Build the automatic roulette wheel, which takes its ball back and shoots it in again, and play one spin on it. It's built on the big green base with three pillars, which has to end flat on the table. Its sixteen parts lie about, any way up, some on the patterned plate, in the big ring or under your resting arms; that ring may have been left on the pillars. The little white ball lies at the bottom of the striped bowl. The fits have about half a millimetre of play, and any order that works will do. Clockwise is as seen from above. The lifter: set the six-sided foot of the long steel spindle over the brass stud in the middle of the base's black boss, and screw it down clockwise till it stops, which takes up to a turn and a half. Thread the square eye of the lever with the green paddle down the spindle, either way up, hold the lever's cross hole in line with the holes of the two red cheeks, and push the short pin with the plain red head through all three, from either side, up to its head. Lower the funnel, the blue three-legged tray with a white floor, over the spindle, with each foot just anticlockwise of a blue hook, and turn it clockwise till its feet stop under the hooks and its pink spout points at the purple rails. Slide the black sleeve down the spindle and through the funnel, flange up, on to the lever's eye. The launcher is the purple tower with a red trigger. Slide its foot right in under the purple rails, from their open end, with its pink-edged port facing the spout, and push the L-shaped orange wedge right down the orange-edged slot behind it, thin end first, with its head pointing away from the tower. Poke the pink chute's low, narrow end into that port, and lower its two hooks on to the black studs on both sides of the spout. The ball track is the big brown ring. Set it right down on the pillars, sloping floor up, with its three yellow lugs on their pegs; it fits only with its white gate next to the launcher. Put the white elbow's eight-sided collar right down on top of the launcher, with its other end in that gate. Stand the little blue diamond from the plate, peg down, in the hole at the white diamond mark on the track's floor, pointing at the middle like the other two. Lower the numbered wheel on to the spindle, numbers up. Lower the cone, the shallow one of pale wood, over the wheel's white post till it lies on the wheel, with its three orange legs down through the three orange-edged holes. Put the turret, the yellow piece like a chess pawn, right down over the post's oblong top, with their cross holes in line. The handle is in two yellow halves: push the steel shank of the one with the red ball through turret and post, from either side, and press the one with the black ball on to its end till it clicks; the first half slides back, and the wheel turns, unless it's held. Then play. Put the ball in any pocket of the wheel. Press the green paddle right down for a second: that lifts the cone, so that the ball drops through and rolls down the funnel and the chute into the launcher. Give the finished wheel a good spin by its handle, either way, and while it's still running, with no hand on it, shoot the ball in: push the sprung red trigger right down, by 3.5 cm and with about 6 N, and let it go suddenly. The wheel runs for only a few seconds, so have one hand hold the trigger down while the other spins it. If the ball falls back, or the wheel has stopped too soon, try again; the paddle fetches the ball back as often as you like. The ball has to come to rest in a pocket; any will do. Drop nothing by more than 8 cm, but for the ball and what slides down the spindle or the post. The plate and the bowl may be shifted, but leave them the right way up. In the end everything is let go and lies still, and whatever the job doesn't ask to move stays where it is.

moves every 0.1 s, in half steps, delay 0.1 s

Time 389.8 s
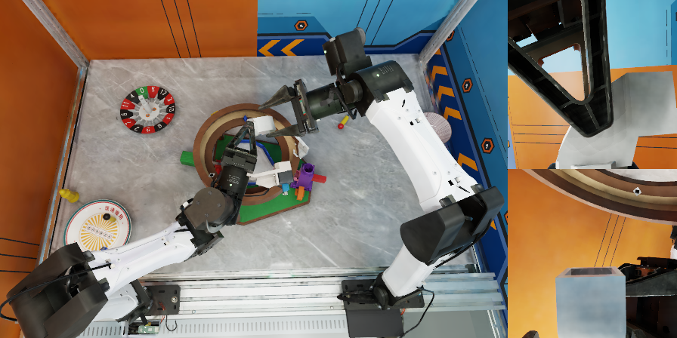C569 R505636327409540486528531409053 L500636326529482594493597521036

hold
hold
R500504500
hold
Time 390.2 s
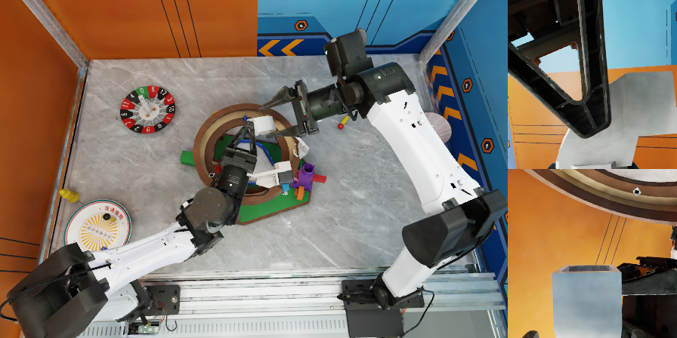C569 R505636327410540487527531409053 L500636326529482594493597521036

hold
R500502500500500500460
R500502500500500500460
R500500500500500500467
